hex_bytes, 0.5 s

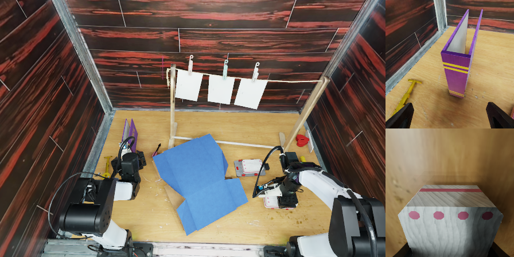R 364 853 306, 0 100 -2, 6 2 100, 70. L -301 806 485, -39 41 83, 92 7 39, 91. Camera 893, 0 78 63, 100 0 0

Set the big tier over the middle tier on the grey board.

94FAC76157CF82178459B800800800800800800000
